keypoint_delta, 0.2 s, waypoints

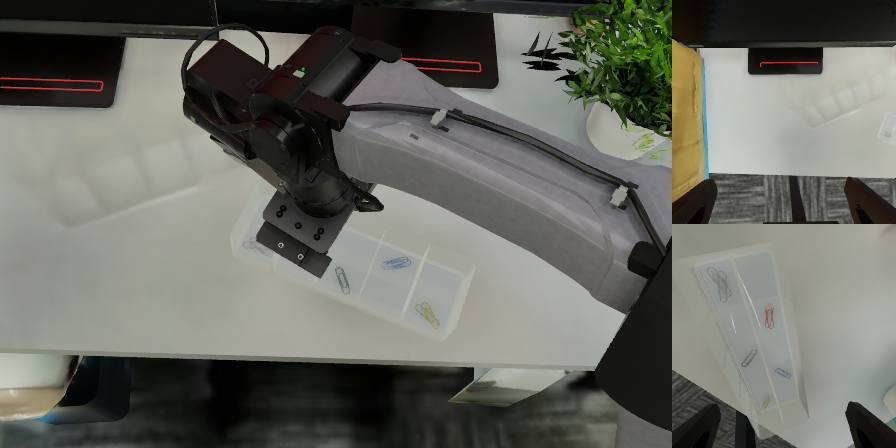R 41 576 269, 17 96 21, 51 -27 82, 92. L -343 377 261, -1 87 50, 100 0 1, 92. Camera 705, 7 91 40, 100 -7 0

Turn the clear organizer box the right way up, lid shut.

R476512498521502507501490513
